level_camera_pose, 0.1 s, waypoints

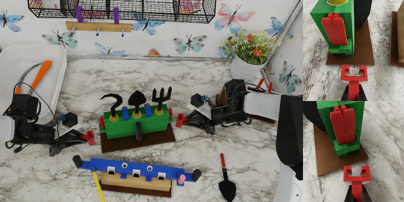R 164 665 412, -83 55 11, 14 1 99, 11. L -179 656 330, 82 54 20, 20 5 -98, 12. Camera 698, 5 80 60, 100 -6 0
R541666353417555511514501599011 L455664332582554520520505402012

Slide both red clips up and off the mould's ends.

R541669354419557512514500599000 L455668330580557517521500402000
